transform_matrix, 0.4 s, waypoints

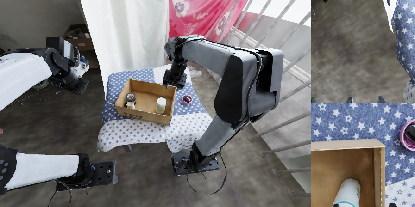R 338 -168 160, 17 -3 -98, -37 -93 -4, 51. L 329 281 192, 43 28 -86, -23 -89 -40, 27. Camera -65 -17 580, 59 -10 -80, -11 -99 4
right matrix: 0.912 -0.371 0.173 0.338 -0.372 -0.928 -0.026 -0.168 0.170 -0.041 -0.985 0.160; gripper: 0.051
left matrix: 0.873 -0.233 0.429 0.329 -0.373 -0.885 0.278 0.281 0.315 -0.403 -0.860 0.192; gripper: 0.027

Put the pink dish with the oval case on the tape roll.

right matrix: 0.891 -0.223 0.395 0.332 -0.215 -0.974 -0.066 -0.259 0.400 -0.026 -0.916 0.144
left matrix: 0.873 -0.233 0.428 0.329 -0.374 -0.885 0.279 0.282 0.314 -0.403 -0.859 0.192
